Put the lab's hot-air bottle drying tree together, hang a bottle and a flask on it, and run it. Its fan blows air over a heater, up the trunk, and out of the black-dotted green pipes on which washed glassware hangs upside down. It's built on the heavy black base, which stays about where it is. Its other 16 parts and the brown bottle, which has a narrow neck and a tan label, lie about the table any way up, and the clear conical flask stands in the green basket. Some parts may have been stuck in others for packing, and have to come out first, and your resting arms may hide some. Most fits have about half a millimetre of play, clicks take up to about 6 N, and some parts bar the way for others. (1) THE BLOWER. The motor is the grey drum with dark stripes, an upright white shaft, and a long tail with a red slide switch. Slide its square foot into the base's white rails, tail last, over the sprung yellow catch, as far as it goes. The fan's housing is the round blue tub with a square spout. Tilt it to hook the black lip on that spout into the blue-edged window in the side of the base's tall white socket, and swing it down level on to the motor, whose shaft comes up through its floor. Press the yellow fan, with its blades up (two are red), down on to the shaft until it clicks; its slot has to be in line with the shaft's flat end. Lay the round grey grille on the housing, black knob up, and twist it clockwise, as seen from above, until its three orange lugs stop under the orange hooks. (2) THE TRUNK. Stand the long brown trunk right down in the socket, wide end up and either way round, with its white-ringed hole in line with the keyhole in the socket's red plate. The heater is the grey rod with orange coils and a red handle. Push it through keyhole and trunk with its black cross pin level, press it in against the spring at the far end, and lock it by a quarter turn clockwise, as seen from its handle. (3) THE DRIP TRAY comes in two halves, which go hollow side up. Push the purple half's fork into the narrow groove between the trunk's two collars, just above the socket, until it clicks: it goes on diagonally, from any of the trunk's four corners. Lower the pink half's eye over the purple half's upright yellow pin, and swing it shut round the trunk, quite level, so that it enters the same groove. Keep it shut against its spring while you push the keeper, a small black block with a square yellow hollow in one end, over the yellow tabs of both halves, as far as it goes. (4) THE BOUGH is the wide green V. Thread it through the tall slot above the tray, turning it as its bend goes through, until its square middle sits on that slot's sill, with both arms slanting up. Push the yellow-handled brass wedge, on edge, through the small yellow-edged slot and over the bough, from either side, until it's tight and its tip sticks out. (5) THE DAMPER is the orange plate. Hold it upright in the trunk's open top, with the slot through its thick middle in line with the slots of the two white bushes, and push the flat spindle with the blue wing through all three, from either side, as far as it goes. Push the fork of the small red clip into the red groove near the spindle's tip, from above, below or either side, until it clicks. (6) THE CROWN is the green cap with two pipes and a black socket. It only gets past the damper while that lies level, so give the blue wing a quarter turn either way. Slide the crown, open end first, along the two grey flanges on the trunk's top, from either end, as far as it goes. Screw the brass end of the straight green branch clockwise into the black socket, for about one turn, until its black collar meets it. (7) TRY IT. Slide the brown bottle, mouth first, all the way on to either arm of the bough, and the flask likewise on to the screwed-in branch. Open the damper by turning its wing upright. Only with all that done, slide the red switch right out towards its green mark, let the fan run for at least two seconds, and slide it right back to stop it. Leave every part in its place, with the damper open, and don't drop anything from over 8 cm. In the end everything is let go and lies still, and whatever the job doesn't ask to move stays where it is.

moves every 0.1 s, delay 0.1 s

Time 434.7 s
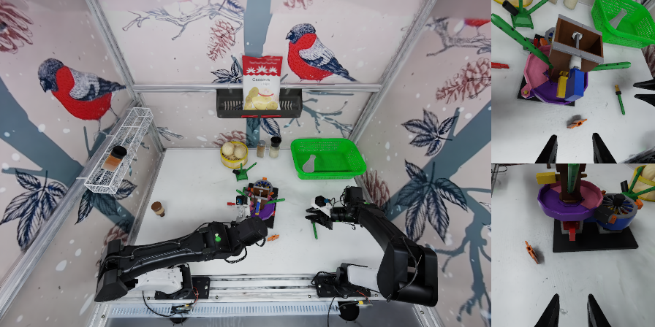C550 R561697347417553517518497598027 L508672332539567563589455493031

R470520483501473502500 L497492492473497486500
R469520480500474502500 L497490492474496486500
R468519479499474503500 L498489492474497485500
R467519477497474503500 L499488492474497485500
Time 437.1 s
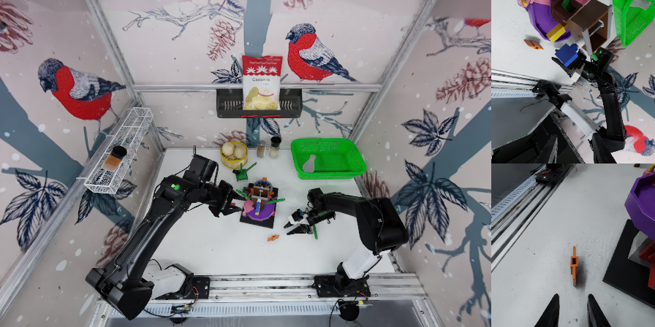C550 R543709336417550475471500596027 L498648333577564509542440568031

L504499498495503496500
L504500499496503496500
L504500500496502496500
L503500500497502497500
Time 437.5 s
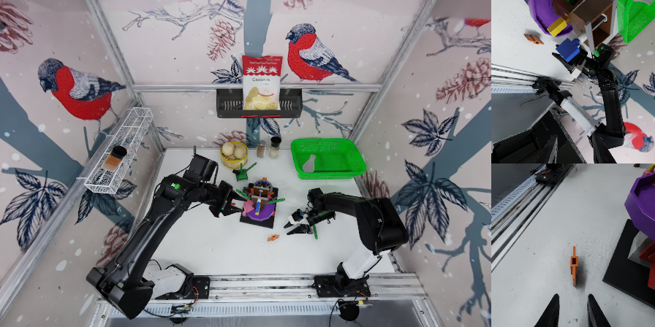C550 R543709336417550475471500596027 L499648333578562506542441569031

L502500500
hold
hold
hold
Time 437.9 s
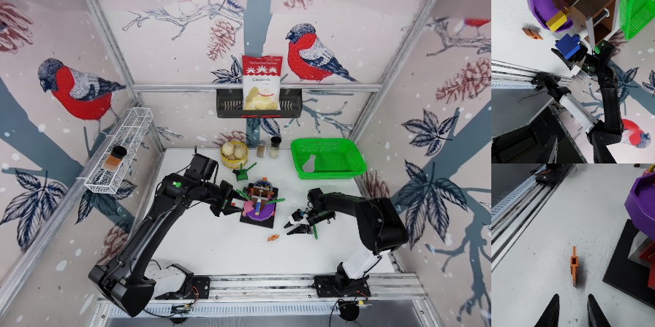C550 R543709336417550475471500596027 L499648333579561504541441570031

hold
hold
R497504499
R494507498
